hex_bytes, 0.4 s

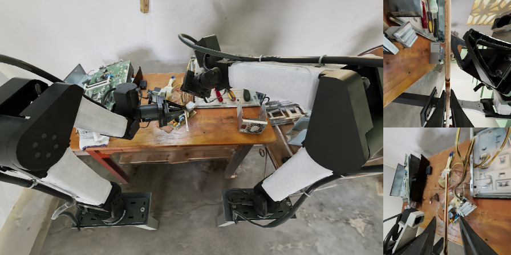R -8 398 462, -44 72 53, 88 47 9, 39. L -24 415 375, 95 13 27, 12 -99 3, 7. Camera 560, 2 81 58, 100 -2 0

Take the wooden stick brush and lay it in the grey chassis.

81A8018AD7E18218259427FB8028017FE7FA7F4FFF
